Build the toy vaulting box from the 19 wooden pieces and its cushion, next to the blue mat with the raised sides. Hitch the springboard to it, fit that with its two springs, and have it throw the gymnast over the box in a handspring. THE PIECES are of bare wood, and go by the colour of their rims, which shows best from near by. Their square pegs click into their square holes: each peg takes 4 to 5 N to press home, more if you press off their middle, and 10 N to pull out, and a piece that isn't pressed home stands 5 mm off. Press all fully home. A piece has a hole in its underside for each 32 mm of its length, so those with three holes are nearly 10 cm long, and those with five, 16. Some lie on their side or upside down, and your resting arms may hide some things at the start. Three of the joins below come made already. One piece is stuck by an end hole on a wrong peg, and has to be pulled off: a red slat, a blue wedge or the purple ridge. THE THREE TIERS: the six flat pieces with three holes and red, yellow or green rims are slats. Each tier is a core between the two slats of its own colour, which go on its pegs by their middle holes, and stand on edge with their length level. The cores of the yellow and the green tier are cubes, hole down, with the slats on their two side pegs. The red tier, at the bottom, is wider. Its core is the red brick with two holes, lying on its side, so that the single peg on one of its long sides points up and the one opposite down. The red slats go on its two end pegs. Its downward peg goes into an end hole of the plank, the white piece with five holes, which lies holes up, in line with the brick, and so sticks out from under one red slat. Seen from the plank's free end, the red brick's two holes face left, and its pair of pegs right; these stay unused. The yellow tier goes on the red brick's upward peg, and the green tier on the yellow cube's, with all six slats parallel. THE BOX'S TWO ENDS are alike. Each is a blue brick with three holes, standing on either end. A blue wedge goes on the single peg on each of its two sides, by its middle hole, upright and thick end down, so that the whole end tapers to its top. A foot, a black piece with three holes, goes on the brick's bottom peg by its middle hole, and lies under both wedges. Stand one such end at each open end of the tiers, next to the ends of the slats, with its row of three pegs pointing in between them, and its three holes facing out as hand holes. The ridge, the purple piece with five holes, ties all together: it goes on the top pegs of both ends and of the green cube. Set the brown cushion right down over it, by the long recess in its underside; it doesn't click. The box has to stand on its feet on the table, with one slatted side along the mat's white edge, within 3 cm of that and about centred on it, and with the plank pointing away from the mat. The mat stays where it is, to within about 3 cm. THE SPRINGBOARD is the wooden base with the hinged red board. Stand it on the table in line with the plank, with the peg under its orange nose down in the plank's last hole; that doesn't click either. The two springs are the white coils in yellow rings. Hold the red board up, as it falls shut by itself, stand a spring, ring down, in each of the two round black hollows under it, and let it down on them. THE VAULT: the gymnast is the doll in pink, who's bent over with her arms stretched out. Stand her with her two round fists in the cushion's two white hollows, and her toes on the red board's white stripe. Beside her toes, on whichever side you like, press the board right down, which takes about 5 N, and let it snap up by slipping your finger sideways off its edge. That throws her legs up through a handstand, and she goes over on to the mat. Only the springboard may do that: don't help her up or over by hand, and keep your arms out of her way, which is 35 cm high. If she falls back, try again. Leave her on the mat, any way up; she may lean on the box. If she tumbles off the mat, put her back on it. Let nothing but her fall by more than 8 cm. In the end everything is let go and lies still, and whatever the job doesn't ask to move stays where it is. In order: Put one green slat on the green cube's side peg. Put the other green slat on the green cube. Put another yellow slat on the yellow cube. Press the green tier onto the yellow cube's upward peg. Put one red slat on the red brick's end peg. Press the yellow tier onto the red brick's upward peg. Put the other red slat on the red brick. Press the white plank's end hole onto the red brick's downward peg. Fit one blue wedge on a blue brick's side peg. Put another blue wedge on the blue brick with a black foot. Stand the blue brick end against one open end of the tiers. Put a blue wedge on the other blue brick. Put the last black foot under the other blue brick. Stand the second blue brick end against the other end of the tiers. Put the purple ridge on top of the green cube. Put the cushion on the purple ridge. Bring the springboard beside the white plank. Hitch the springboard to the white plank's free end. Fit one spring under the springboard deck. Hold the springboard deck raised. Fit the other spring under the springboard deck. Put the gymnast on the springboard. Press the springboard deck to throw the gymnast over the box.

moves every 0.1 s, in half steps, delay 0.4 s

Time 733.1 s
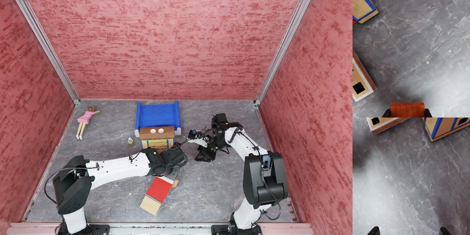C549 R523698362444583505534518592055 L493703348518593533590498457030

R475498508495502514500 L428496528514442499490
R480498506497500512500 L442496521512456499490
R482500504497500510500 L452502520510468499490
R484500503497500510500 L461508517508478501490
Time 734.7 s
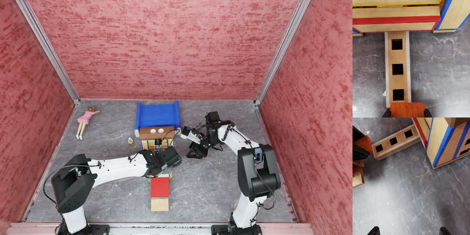C549 R515698365437578503532523592055 L481708356502588547600496503030

R486504499497498508500 L476506502501496508490
R488502499497500508500 L476506502501496508490
R490500501 L476504502501496508490
R494500501 L476504502501496506490
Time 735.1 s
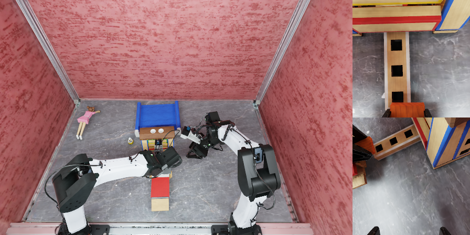C549 R515698365437577502532523592055 L481709356503588547600496503030

L476504502501496508490
L476504502501496508490
R498502496 L476504502501496508490
R500504496 L476504502501496508490
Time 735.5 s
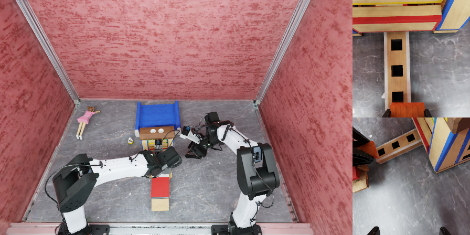C549 R514698366434575502531525592055 L481709356502588547600496503030

R500504496 L476504502501496508490
R500504496 L478504502501498506490
R500504496 L482504500
R500504496 L486504499
R500504496 L492500499
R502504496 L494498499
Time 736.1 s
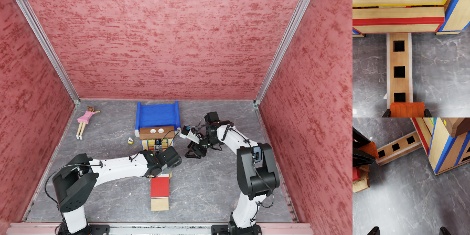C549 R513698366434575502531525592055 L480709356501588547600497504030

R502504496 L496498498
R502504496 L496498498
R502504496 L494498499
R502504496 L496498498
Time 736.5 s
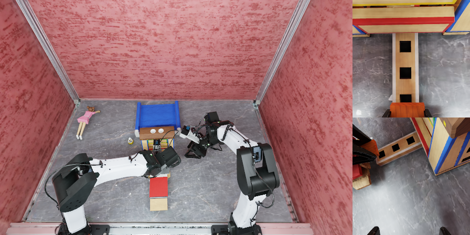C549 R513698366434575502531525592055 L479710356500588547600498505030

R502504496 L496498498
R502504498 L496498498
L496498498
L494498499
L496498498
L496498498
L498496500
L498496500
L498494500
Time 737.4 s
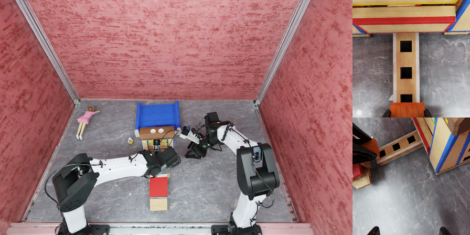C549 R513698365434575501531526592055 L478710356499588547600499505030

L498500502
L499504506
L499508508502498500490
L501510512
L503514512
L503516510
L503516506
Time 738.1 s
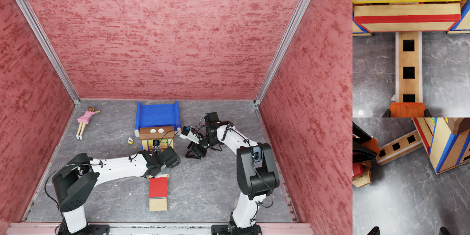C549 R513699365434575501531526592055 L478710356499588547600499505030

L502512504
L502508504
L502508504
L502508502
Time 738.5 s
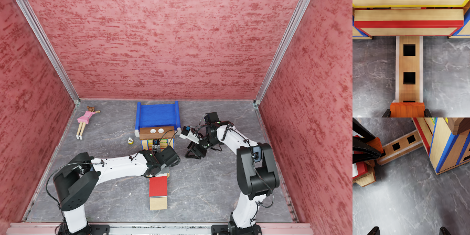C549 R513699365434575501531526592055 L478711358498588547600498506030

L502508502
L502508502
L502508502
L502508502
L502508502
L502508502
L500506502
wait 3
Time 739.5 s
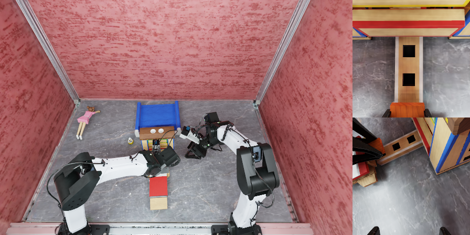C549 R513699365434575501531526592055 L478712358499588548600498506030

hold
L500504500
L500506500
L500510500
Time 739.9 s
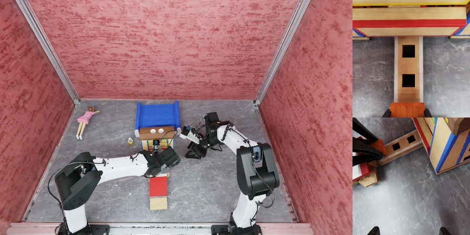C549 R513699365434575501531526592055 L478713358499588548600498506030

L502512500
L502514500
L502512500
L502510500
L502508500
L502506500
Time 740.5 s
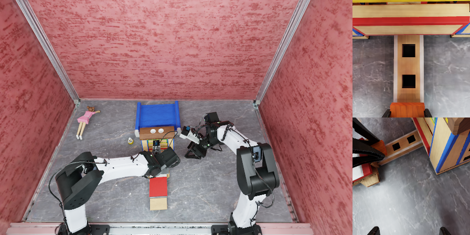C549 R513699365434575501531526592055 L478714358498588547600499506030

L502506500
L502506500
L502506500
L502506500
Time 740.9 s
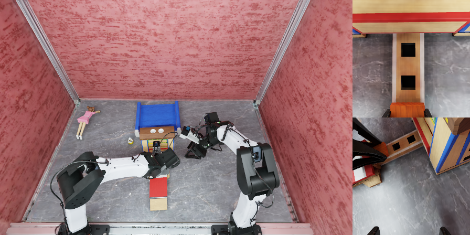C549 R513699365434575501531526592055 L478715358499588548600499506030

L502506500
L502506500
L502506500
L502504500
L502504500
L500502500
L500500500
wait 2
L500500500498500498527
L500500500498500498527
L500500500498500498523
L498500496
L497500494
L497500494
L497492490
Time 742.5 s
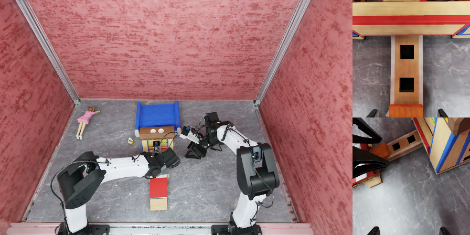C549 R513699365434575501531526592055 L478716359499587548600498506055

L499484486
L498470478
L502456472
R496498498496502496500 L503432466
R492496499494504495500 L507410461
R484494497487508491500 L483400471493488493500
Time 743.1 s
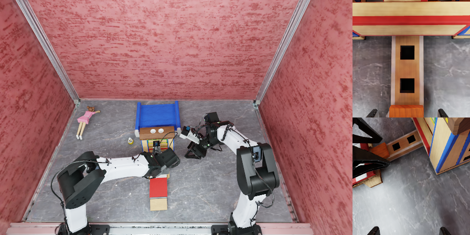C549 R513699365434575501531526592055 L477716358498588548600499506055

R478490502485510487500 L457402486487478491500
R483488508489510487500 L447424492483476491500
R480484506484518479500 L430448498477470490500
R476484502480524474500 L424466499471468488500
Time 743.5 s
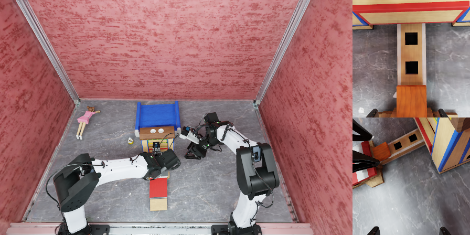C549 R512699364434575498532530590055 L478709353498589546600500505055

R480488504482520475500 L442472497475476488500
R478486502482524473500 L442472499477474484500
R480486498477530470500 L444472499476472480500
R473482494475534464500 L442470503474466476500
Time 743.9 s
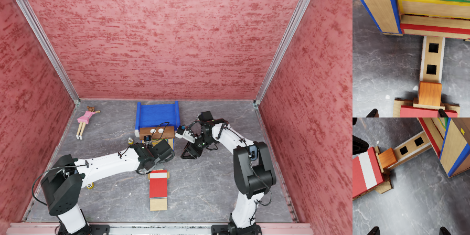C549 R507697363438578494538536585055 L467702356493592538598499520055

R467478491477536462500 L439470509472460474500
R471476484478538460500 L453468512472460472500
R476478482478542458500 L467466513473462470500
R480476482482544457500 L477468516471462470481
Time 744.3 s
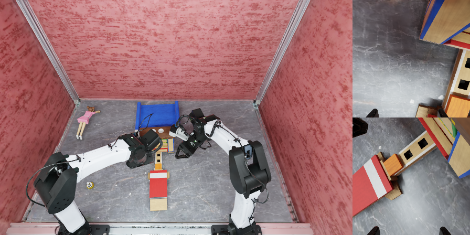C549 R501694361446584490550541576055 L456702359493596526593497536055

R480474482486546457500 L481478518469462471481
R482476477488548457500 L486480523467462471489
R482476477492548457500 L490478527469460469500
R484486477496550456500 L495474533469460469500
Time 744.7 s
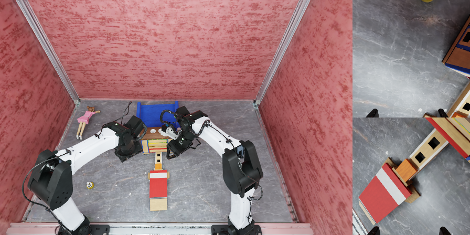C549 R493690358458590486567541562055 L447698365500599516582490556047

R486494477500550456500 L497474534469460469500
R486508477504552457500 L497476536469458469500
R484520481509552459500 L497480536469458469500
R483540485515552463500 L497482532469458469500
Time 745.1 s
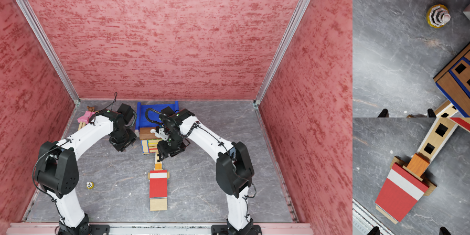C549 R486687352472595486583531545055 L442696375511599507567488573036

R481554490519550466500 L497482530469460469500
R488548501520542474500 L501484514474470474500
R495552508520534480500 L499488510474470474500
R497548516521528486500 L499492506474470474500
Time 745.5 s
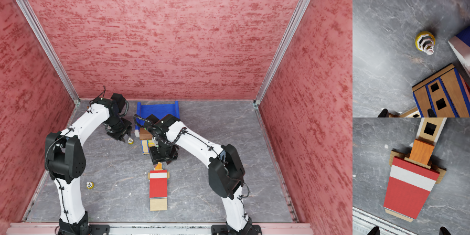C549 R481691345488599487595515526055 L439695386522597501549488586036

R498544518521522488500 L497492512476470474500
R496532520519516492500 L497498506478474476500
R494522519518510494500 L502500498480480480500
R496514518518508496500 L509498493482484481500
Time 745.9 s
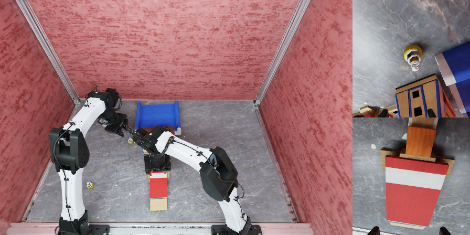C549 R478699341497600491599504511055 L436696393532595498534491594036

R500510520516506495500 L513494493485488483500
R500508520516504495500 L513492493487490485500
R500504520514502497500 L511494491487490487500
R502504518514502495500 L511496487489492489500
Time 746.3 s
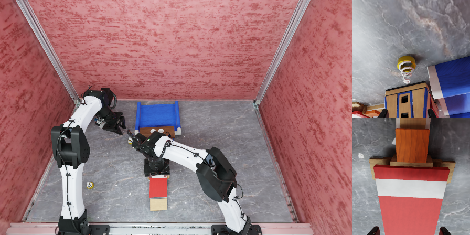C549 R478704340499600494600501505055 L433699397538592496524495597036

R504504518512502495500 L511500487489492489500
R504502518512502495500 L513496487491494489500
R504502518512500495500 L513496485489494489500
R504502518512500495500 L513494485489494491500
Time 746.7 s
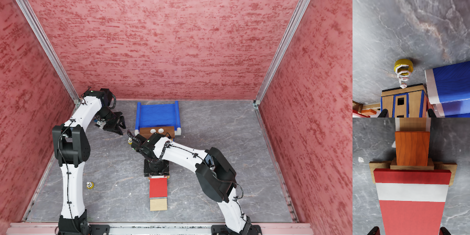C549 R477704341499600495600501504055 L433700398540591495521496598036

R504502518512500495500 L513492485489494491500
R504502518512500495500 L513492485489494491500
R504502518512500495500 L513492485491496491500
R503502514512500495500 L513492485491496491500
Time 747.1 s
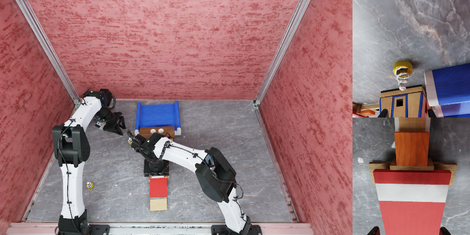C549 R477704341499600495600501503055 L433701398541591496520496598036

R501500510508500497500 L513492485489496491500
R501500506 L513492483489496491500
R500500504 L513492483489496491500
L513492483489496491500
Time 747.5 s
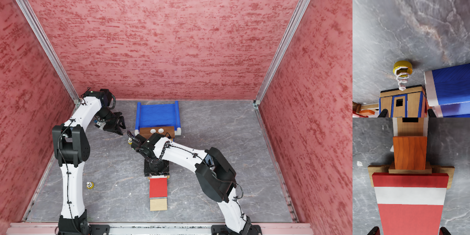C549 R478705342501600498600500503055 L433701398541591496520496598036

L513492483489496491500
L513490483489496491500
L513492483489496491500
L513492483489496491500
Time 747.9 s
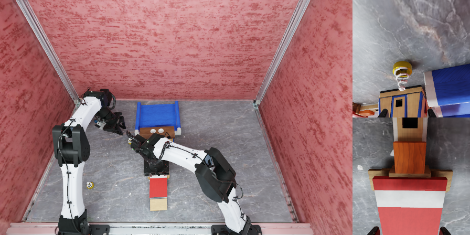C549 R478705342501600500600499503055 L433701398541591496520496598036

L513492483489496491500
L513492483489496491500
L513492483489496491500
L511492485491496493500
L509492489494496495500
L505494494
L504494496
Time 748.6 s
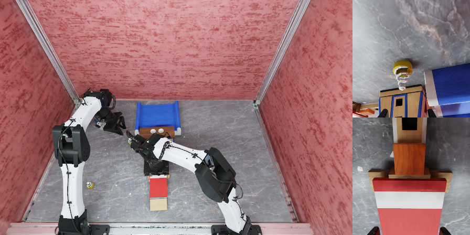C549 R478705343501600500600499503055 L433701398542590495519497598036

L502496496
L502496496
L502496496
L505502494
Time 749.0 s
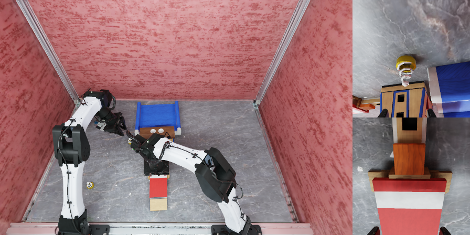C549 R478705343501600500600499503055 L434700397544590493518499598036

L509510491
L511516491
L515516493500500498500
L520512500
L522514502
L524516502
L524514502
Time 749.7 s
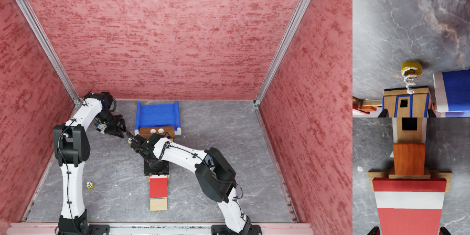C549 R478705343501600500600499503055 L434704395544589491517502599036

L522510504506502499500
L518504504506502499500
L516504503
L516506501
